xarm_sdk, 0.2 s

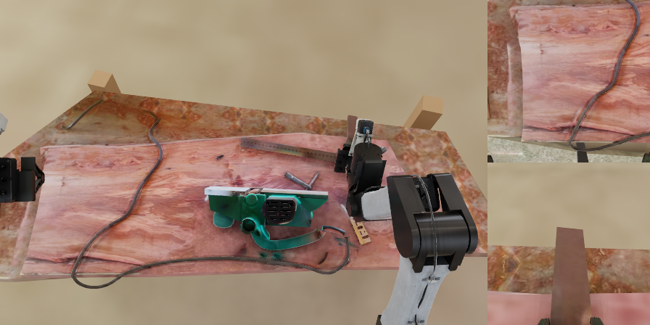R 492 -327 38, 90 -15 -42, -15 -99 3, 26. L 278 356 314, 46 1 -89, -1 -100 -1, 92. Camera -12 -30 893, 47 -1 -88, -3 -100 0
right.set_servo_cartesian([491.5, -326.7, 37.5, 176.2, -65.3, -5.5])
right.set_gripper_position(240)
left.set_servo_cartesian([277.8, 356.4, 314.0, -179.1, -27.7, -0.9])
left.set_gripper_position(850)

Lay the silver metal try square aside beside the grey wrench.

right.set_servo_cartesian([487.4, -331.6, 25.3, 175.0, -64.2, -4.9])
right.set_gripper_position(72)
left.set_servo_cartesian([277.9, 356.4, 314.2, -179.1, -27.7, -0.9])
